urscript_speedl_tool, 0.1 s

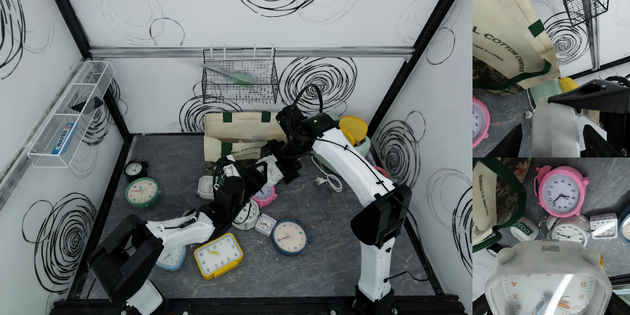R 114 658 493, -41 90 11, 54 34 -77, 90. L 74 651 488, 51 12 85, 41 -90 -12, 64. Camera 886, 0 77 64, 100 0 0

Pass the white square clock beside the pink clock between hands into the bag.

speedl(in_tool([0.000, 0.000, 0.000, 0.00, 0.00, 0.00]), a=5) # right
rq_move(50) # right
speedl(in_tool([0.000, 0.007, 0.012, 0.01, 0.03, 0.01]), a=5) # left
rq_move(80) # left
